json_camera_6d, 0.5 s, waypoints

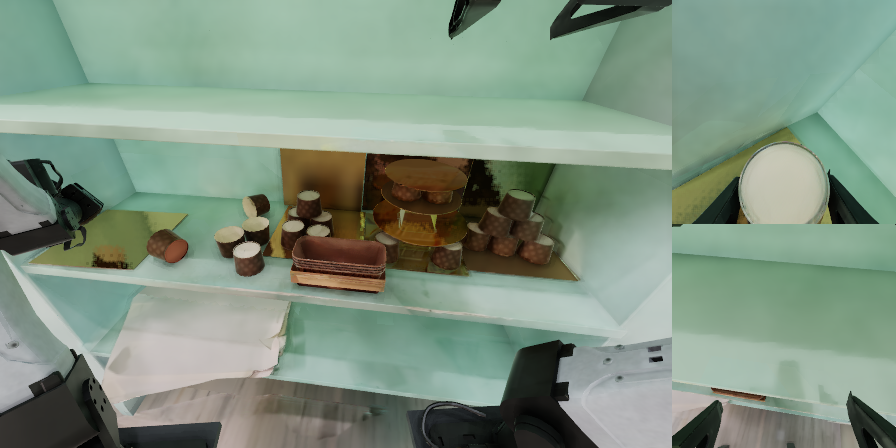R 155 -178 240, -4 -1 100, 100 -2 4, 92. L -574 -38 597, -53 -20 82, 68 -69 27, 57. Camera 402, 2 -83 -56
{"right": {"position": [0.155, -0.178, 0.240], "rotation": [-0.020, -1.000, -0.012, 0.999, -0.020, 0.036], "gripper": 0.092}, "left": {"position": [-0.574, -0.038, 0.597], "rotation": [-0.512, -0.700, -0.498, 0.676, -0.686, 0.269], "gripper": 0.057}}

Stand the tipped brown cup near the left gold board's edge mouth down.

{"right": {"position": [0.155, -0.178, 0.240], "rotation": [-0.019, -1.000, -0.013, 0.999, -0.019, 0.036], "gripper": 0.092}, "left": {"position": [-0.584, -0.041, 0.613], "rotation": [-0.152, -0.923, -0.353, 0.829, -0.314, 0.463], "gripper": 0.056}}
